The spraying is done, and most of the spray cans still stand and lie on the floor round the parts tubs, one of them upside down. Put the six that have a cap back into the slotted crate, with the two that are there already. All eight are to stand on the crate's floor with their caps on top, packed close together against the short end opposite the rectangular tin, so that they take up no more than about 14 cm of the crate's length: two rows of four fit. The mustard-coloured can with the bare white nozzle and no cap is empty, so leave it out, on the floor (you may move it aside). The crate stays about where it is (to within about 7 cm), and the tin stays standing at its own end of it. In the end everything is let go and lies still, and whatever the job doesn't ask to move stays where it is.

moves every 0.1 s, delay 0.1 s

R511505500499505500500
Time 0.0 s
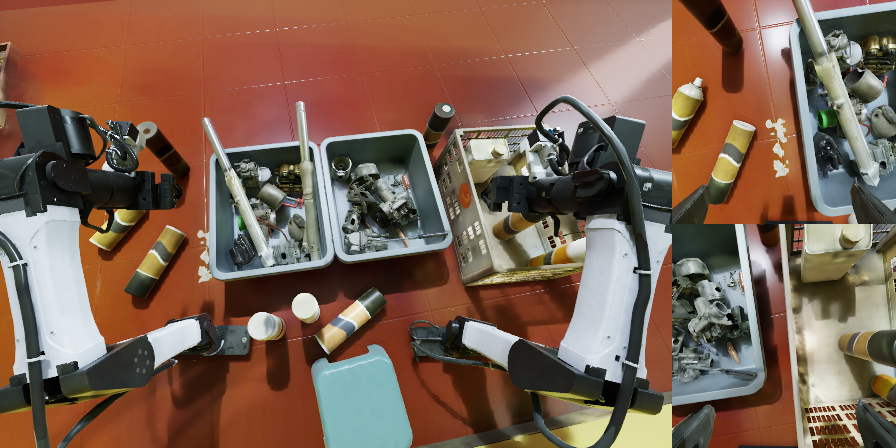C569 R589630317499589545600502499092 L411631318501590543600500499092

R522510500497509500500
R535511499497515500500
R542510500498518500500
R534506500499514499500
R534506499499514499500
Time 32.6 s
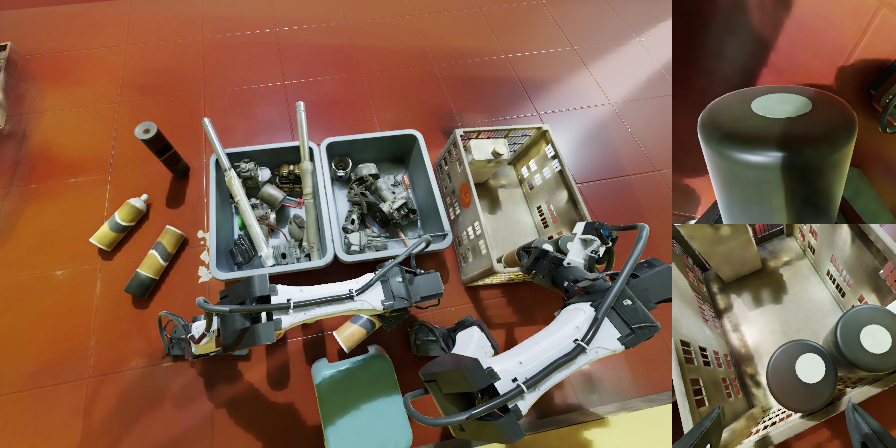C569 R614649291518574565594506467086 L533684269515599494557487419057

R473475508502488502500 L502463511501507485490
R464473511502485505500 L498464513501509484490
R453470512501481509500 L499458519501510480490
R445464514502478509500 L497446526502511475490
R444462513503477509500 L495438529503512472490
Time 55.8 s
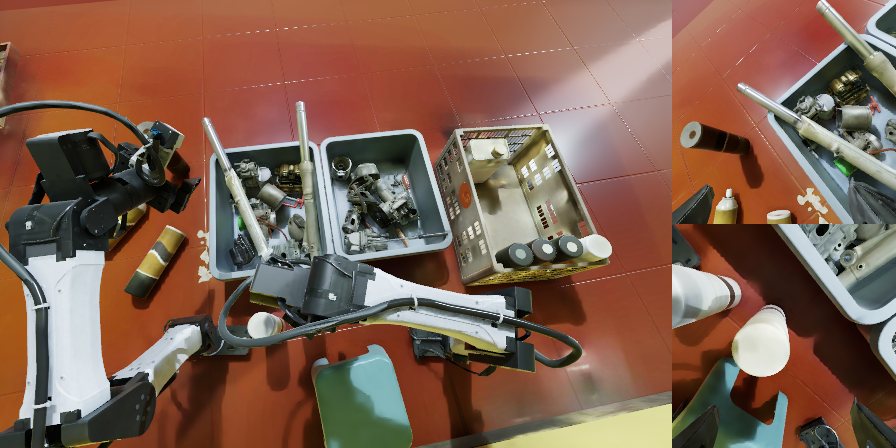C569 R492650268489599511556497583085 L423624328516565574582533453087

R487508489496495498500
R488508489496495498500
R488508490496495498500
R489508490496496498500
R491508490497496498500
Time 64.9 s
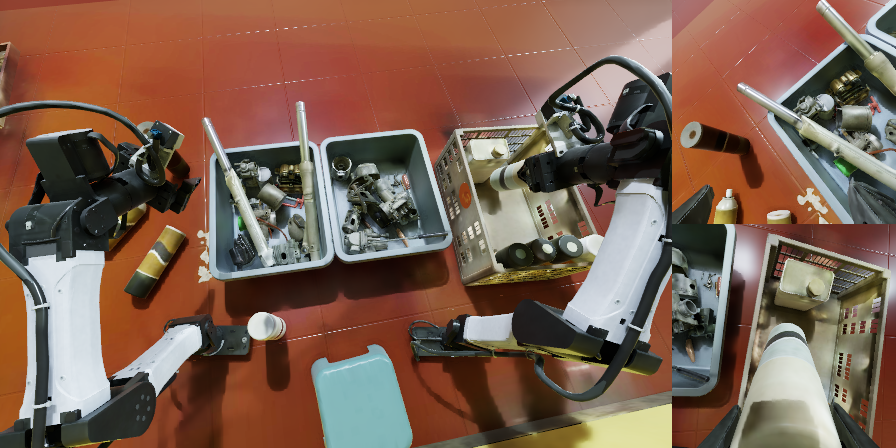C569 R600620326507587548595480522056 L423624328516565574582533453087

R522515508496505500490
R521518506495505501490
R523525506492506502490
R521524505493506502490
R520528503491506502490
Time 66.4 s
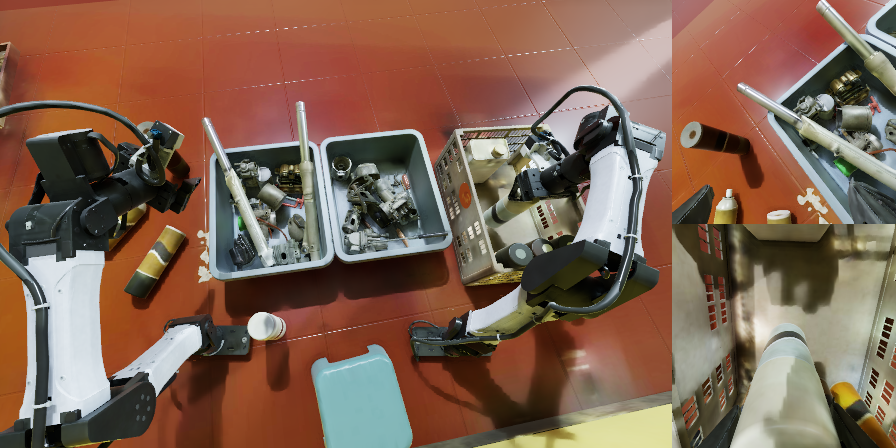C569 R616657329498599512599501512056 L423624328516565574582533453087

R504499485
R505495486502500497490
R505495487502500497490
R505496487502500497490
R505497487502500497490
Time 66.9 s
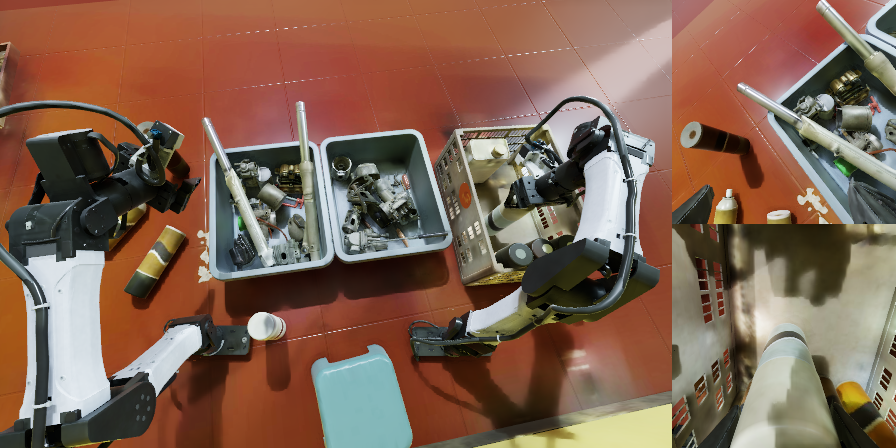C569 R615660326496599509599502513056 L423624328516565574582533453087

R505494489502501497490
R505491491503501497490
R505490492503501497490
R505490492503501497490
R505490492503501496490
R505490492503501496490
R505490492503501497490
R505490492503501497490
R505490492503501497490
R505490492503501496490
R505490492503501496490
R505490492503501497490
R505490492503501497490
R505490492503501497490
R505490492503501496490
R505490492503501496490
R505490492503501497490
R505490492503501497490
R505490492504501497490
R505490492503501496490
R504490492503501497490
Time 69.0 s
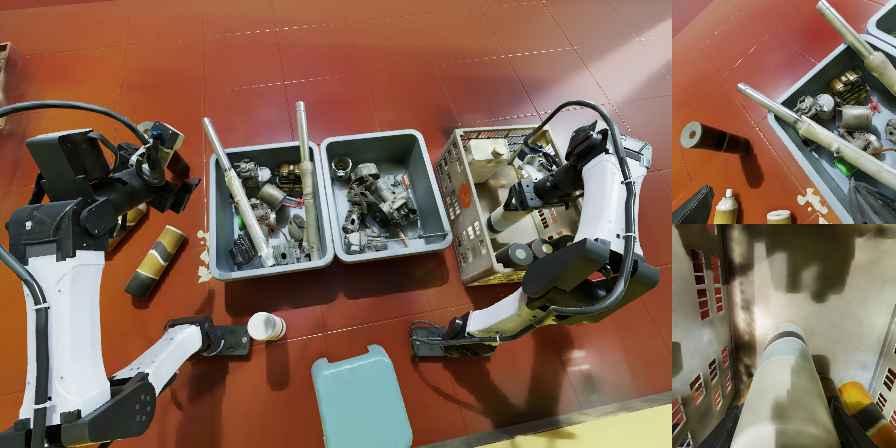C569 R615662325496600509599503513056 L423624328516565574582533453087

R504490492503501497490
R504490492503501497490
R504490492503501497490
R504490492503501497490
R504494486503501498490
R504500481502501499490
R504504478
R504505479502500500490
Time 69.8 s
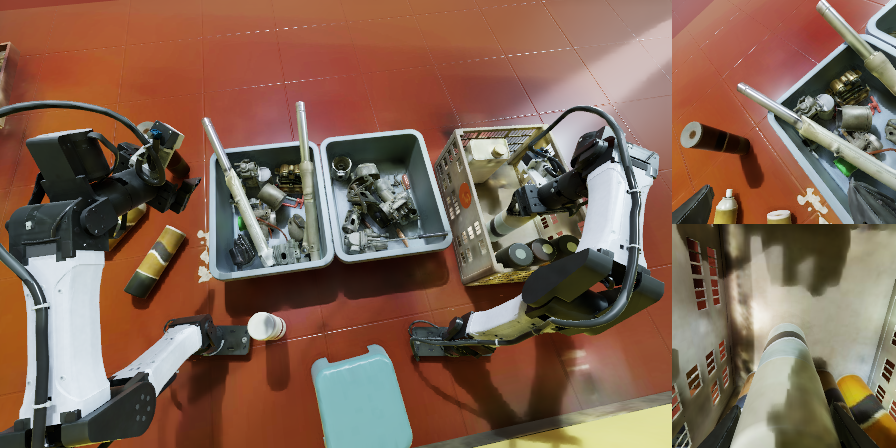C569 R616661321497599510599501512056 L423624328516565574582533453087

R503505480
R502503480
R500505481
R499508483
R499509487
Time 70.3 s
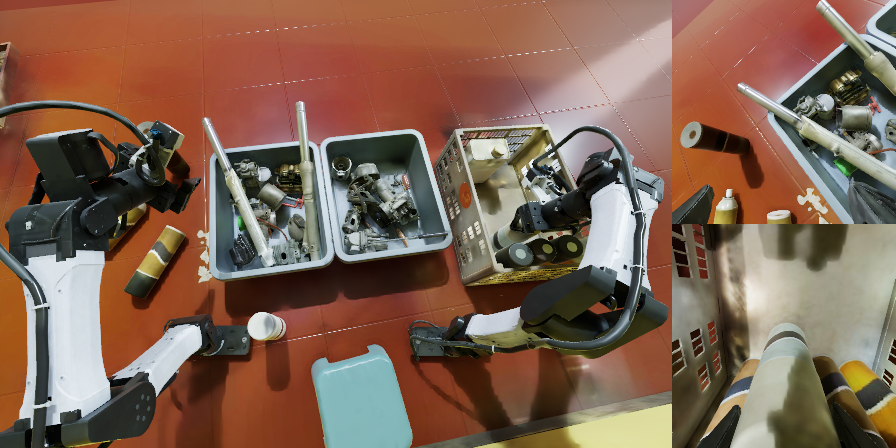C569 R618664312499599511599500511056 L423624328516565574582533453087

R498508491
R498509494
R498510495
R499508496
R499504496
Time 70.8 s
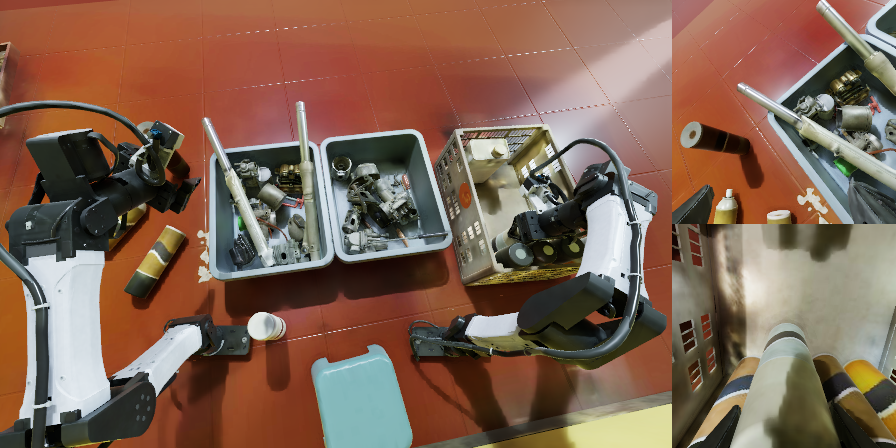C569 R618667310499599513599500512056 L423624328516565574582533453087

R499503496499500501514
R499503496499500501510
R499503496499500501508
R499504495
R499505495
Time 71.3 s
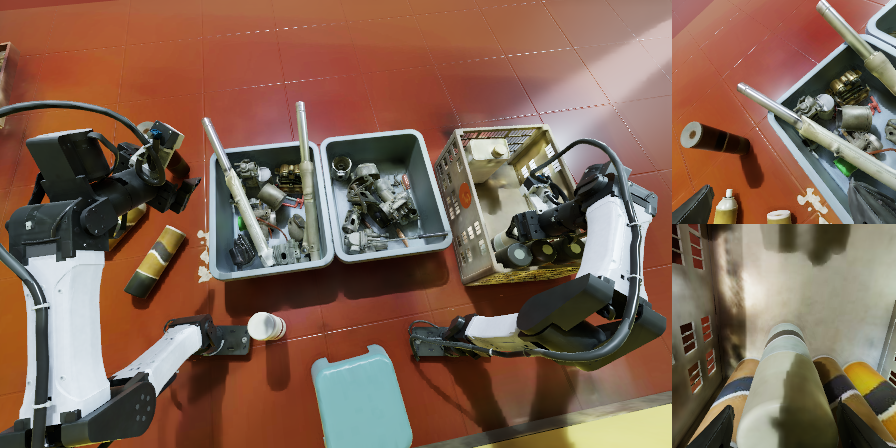C569 R618667310499599514599499512066 L423624328516565574582533453087

R499505495
R501495495497501502500
R502485496497501502500
R498467501498500501505
R495456509500498500505
R482466509501497500520
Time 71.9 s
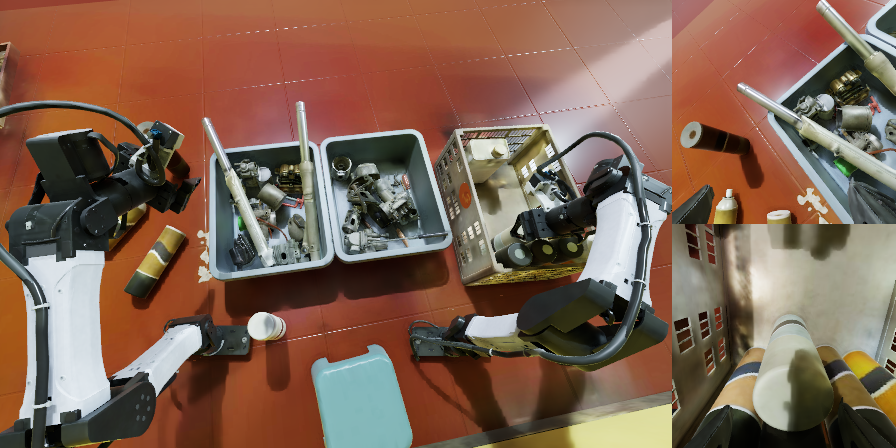C569 R617656308498599512599500512070 L423624328516565574582533453087

R471481507501495500517
R461489501500495502508
R470490499
R468493495501498501500
R463498494500498501500
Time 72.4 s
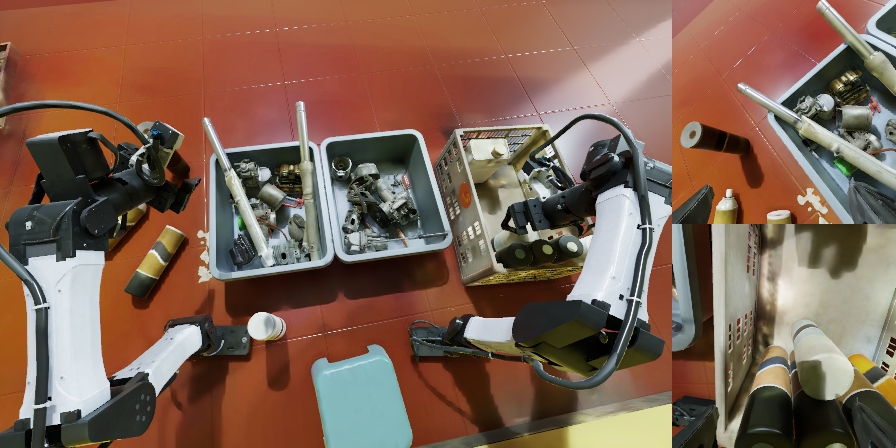C569 R606648310499599516598498520087 L423624328516565574582533453087

R455500491500497501500
R455500489500497501500
R456501487499498501500
R458503487498498502500
R472505491497500501500
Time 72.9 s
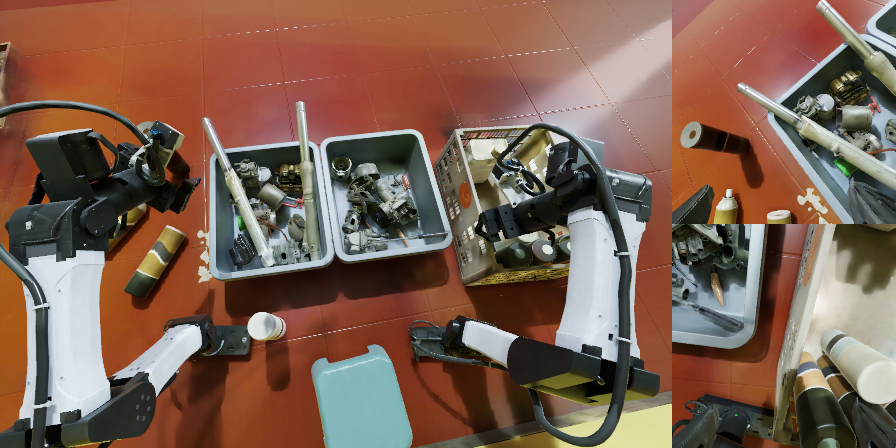C569 R588646306496598520596498529087 L423624328516565574582533453087

R472505490497500501500
R468505488498499501500
R461504485498498501500
R474504489
R474505489498501500500
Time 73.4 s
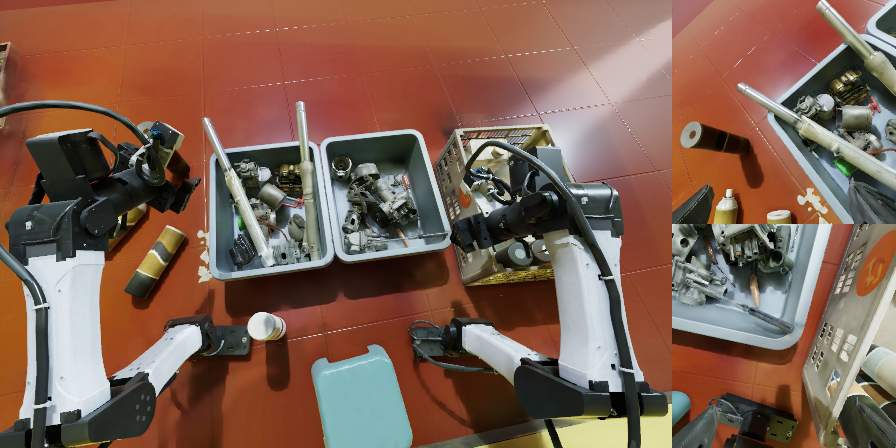C569 R574645302492597522593499536087 L423624328516565574582533453087

R470506487497499499500
R463504484498498500500
R476503489
R477501489499502500500
R472499489500500499500
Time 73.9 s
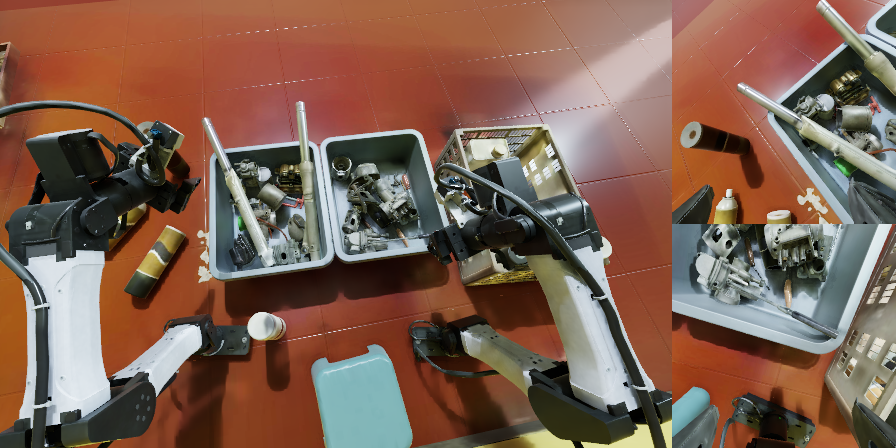C569 R561644297489597523591500542087 L423624328516565574582533453087

R465495487501498500500
R475495492
R474495493501502500500
R469496491501501500500
R463497489501499499500
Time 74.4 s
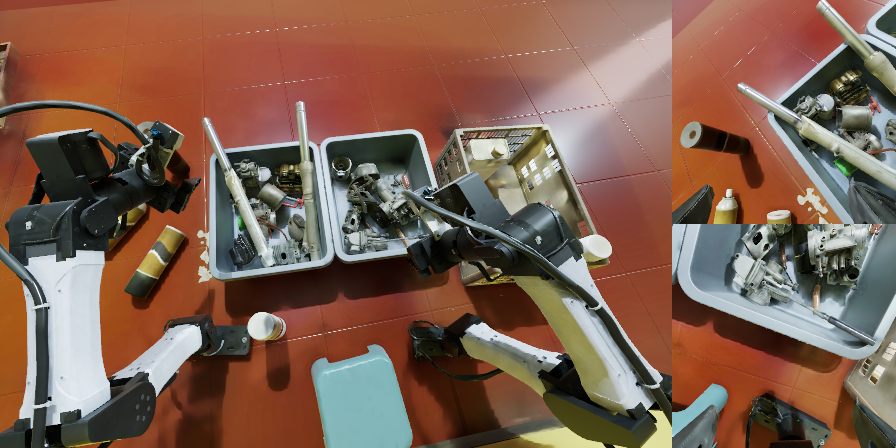C569 R548642291486596523587501549087 L423624328516565574582533453087

R472499495
R472499495501502499500
R468497492502501499500
R461495488502499500500
R470497494
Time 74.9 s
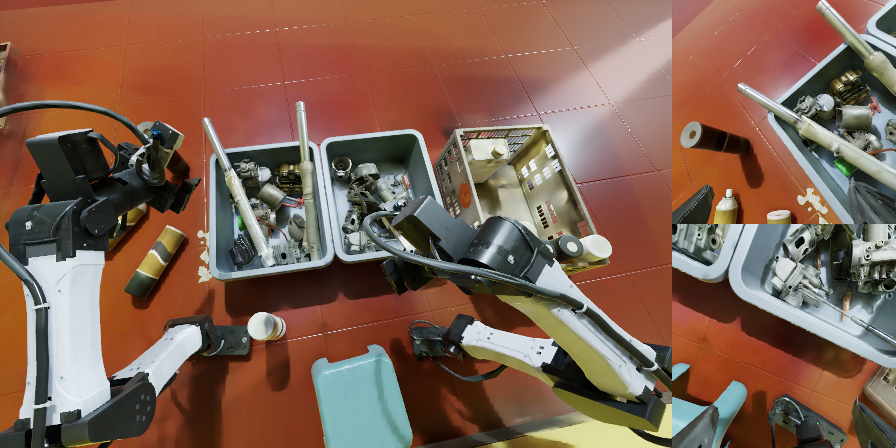C569 R534641284483596523583501556087 L423624328516565574582533453087

R471498493502502500500
R467497490503500500500
R460496487503498501500
R469498493503500500500
R469499492503501500500
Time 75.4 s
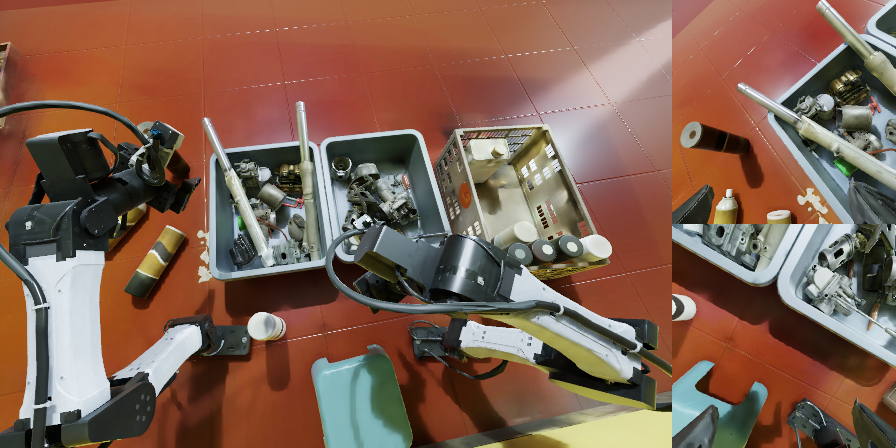C569 R522640278480595523579502561087 L423624328516565574582533453087

R465498488504500500500
R459498484504499500500
R468500490504500500500
R468501491504501500500
R465500488504500501500
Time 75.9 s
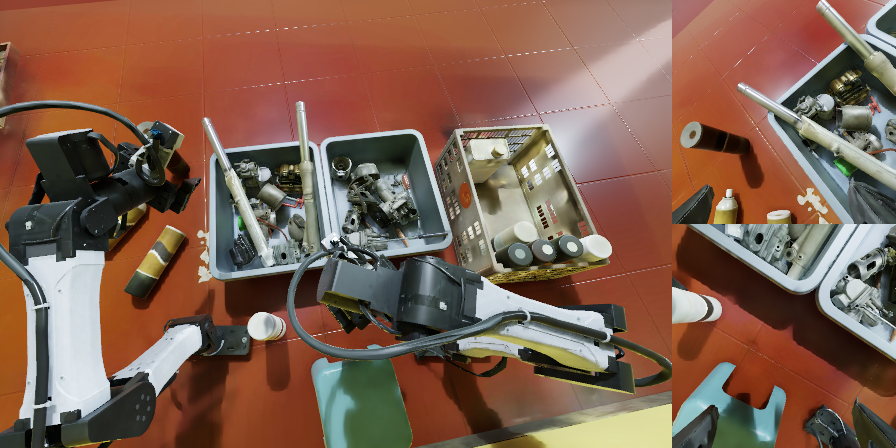C569 R509638270478595524576501565087 L423624328516565574582533453087

R458501483504498501500
R468503488504499500500
R467503488504499500500
R464502486505499501500
R458504482505498501500
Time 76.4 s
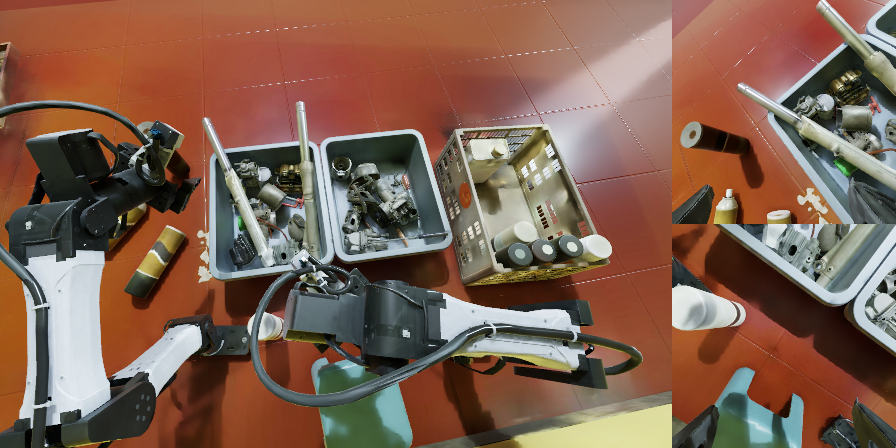C569 R497638264475594524572501569087 L423624328516565574582533453087

R468506487504499500500
R467508488504499501500
R464508486505498502500
R457511482505497502500
R468512486504498499500
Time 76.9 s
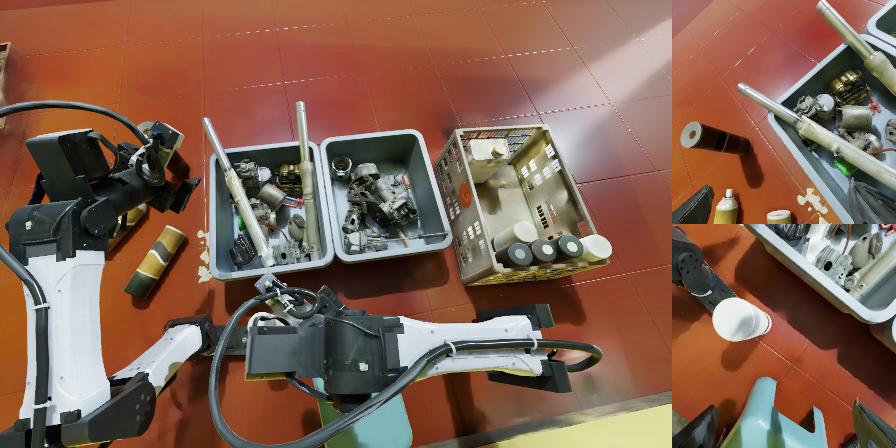C569 R484639256470592525568502573087 L423624328516565574582533453087

R470517490504499499500
R472517493504499500500
R472519493504499500500
R475520493504498499500
R479517494504498499500
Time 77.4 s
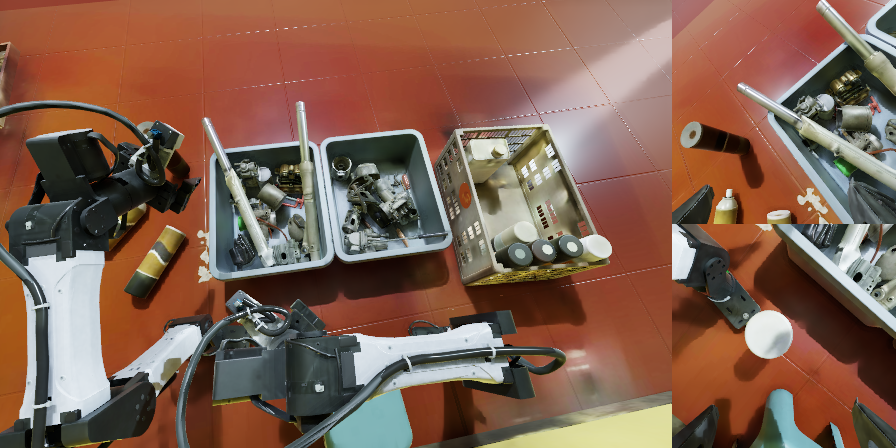C569 R474643252469591526565501576087 L423624328516565574582533453087

R485512496503499499500
R487512499
R488513501
R489516502
R491519504503501498500
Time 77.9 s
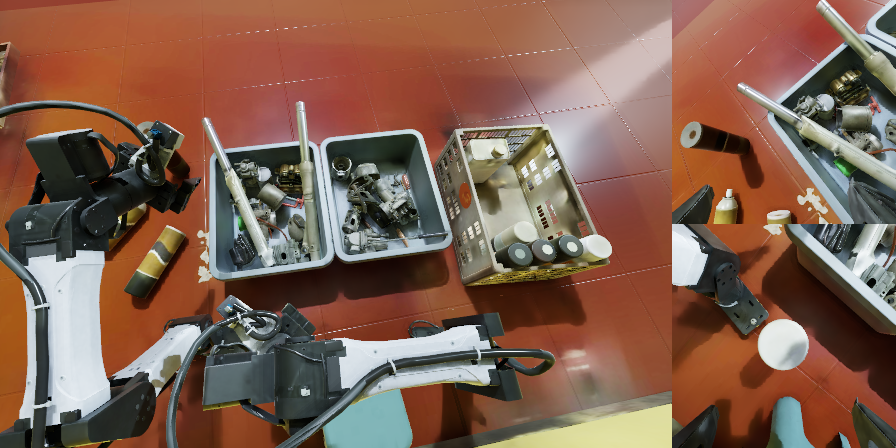C569 R470645250466591525565503576087 L423624328516565574582533453087

R493523505503501496500
R495524505503501495500
R495522504503501495500
R496521504503501495500
R497519504503501495500
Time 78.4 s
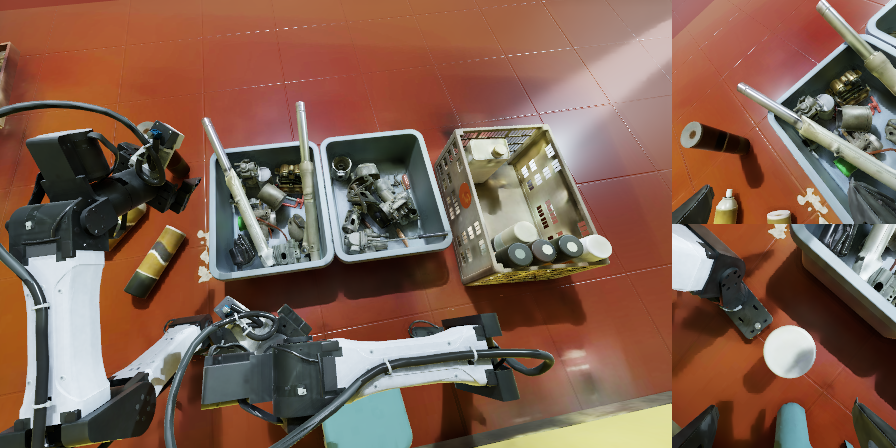C569 R468647250465590525565504576087 L423624328516565574582533453087

R497519504503501495500
R497518504503501495500
R497518504503501495500
R497518504503501495500
R497518504503501495500
R497518504503501496500
R498515504502501496500
R500508503
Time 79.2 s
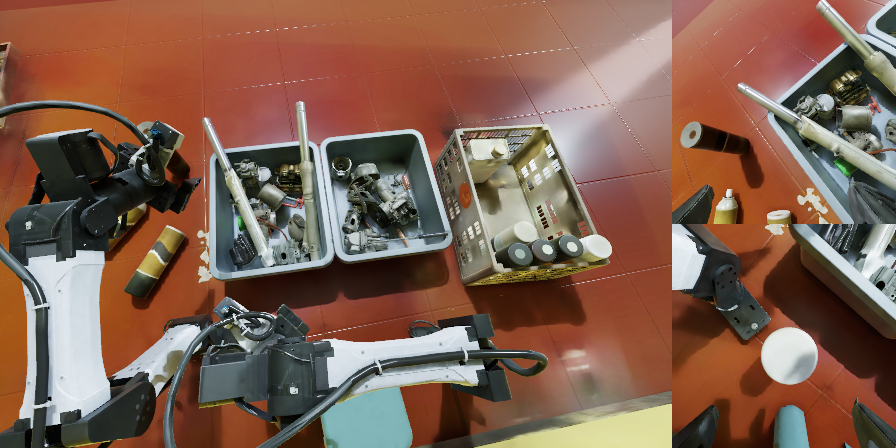C569 R468650251467591526565501576087 L423624328516565574582533453087

R500504502
R500503502
R500503502
R500503502
R500503503
R500503502
R500503502
R500502502
R500502502
R500502502
R500502502
R500502502
R500502502
R500502502
R500501502
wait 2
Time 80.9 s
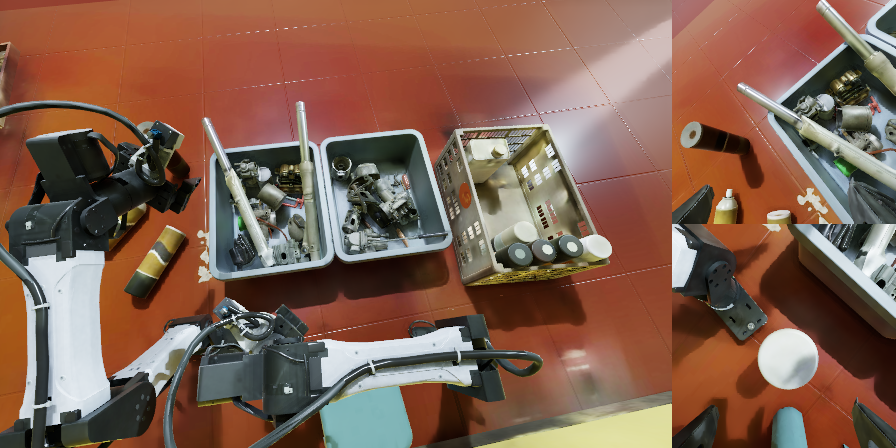C569 R467652251469591527565500576087 L423624328516565574582533453087

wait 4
R496508502
R493516504499499501500
R491528507
R494535509
R495533507
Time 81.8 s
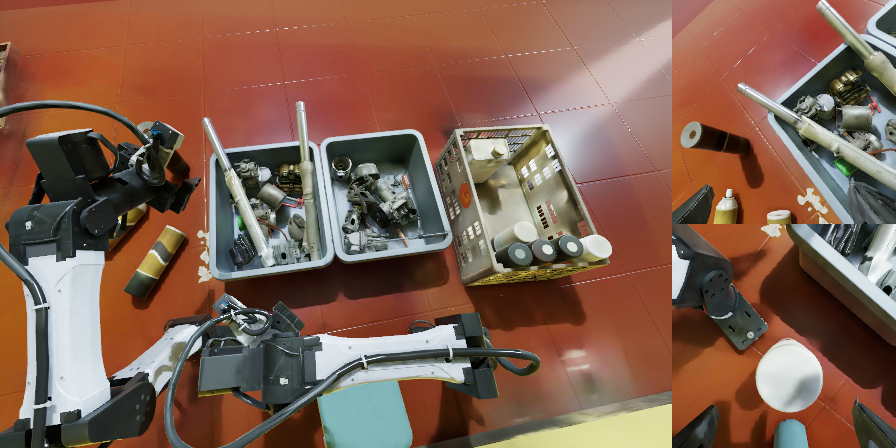C569 R465656253467590528566501575087 L423624328516565574582533453087

R495529504499498497500
R496526502499498498500
R496524501
R499518499498498498500
R501512498498499498500
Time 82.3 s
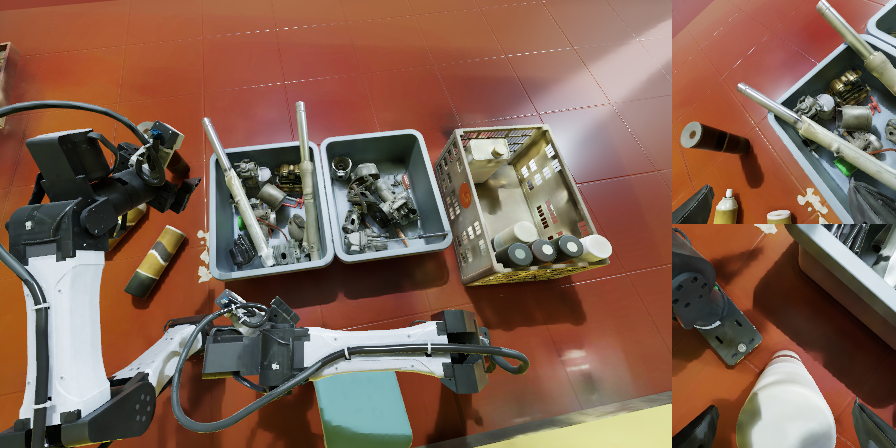C569 R462665257467590529566500575087 L423624328516565574582533453087

R501508496498499498460
R501506496498498499460
R501506496498498499460
R501506496498499499460
R501506496498499499460
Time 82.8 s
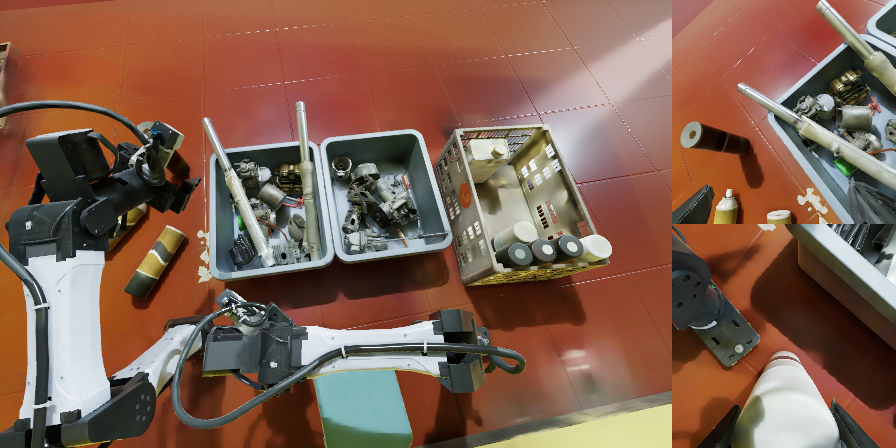C569 R462666257468590529566499575057 L423624328516565574582533453087

R501506496498499499460
R499491497498499501490 L494505504499500499500
R498476497499499503490 L489509509499500497500
R495461498499499505490 L486515514498500496500
R490461498499499508490 L492516512498502497500
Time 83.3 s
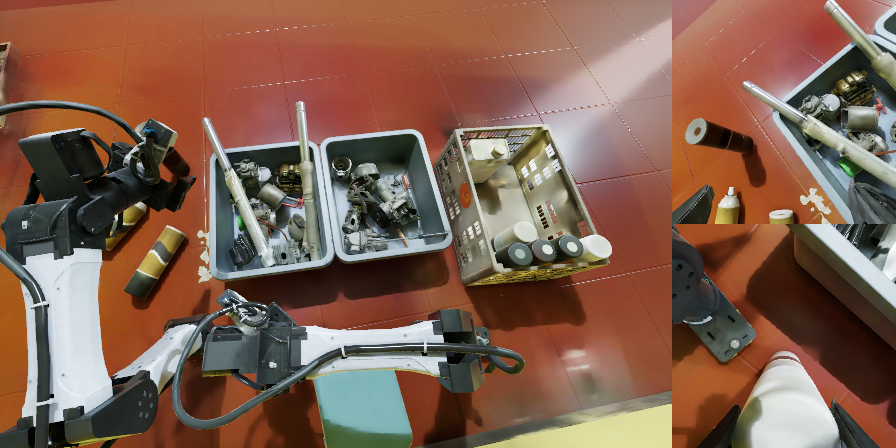C569 R463665257471591529566497575057 L420624330515564575584532456087

R493454501500501510490 L489520512498503496500
R503452503500503508490 L483520514499502494500
R508445506501505509490 L477523517499502493500
R503449506501505511490 L485522513498503494500
R510449511501507511490 L485522513498503493500
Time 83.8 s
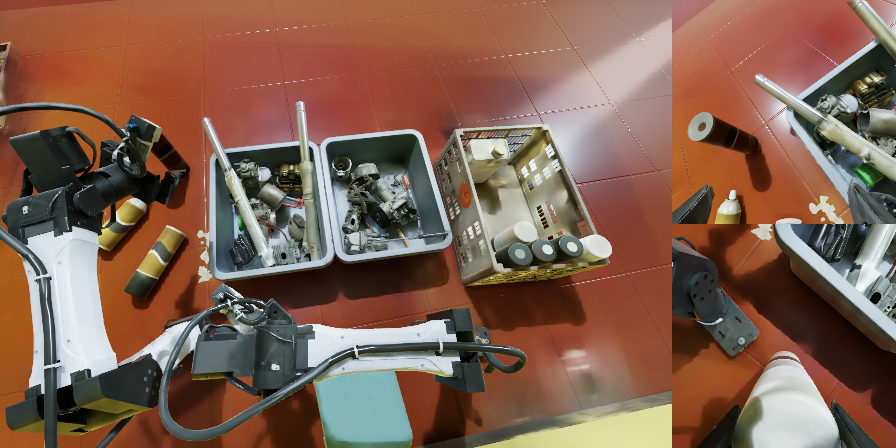C569 R464654257470591529567499574057 L411630335516563576587528459087

R518446515502509511490 L482520515500503493500
R524441519502512512490 L477524517500502492500
R520441516503510514490 L484523512499503493500
R525442518503512515490 L483519513500503493500
R531448519503513514490 L479515517502503493500
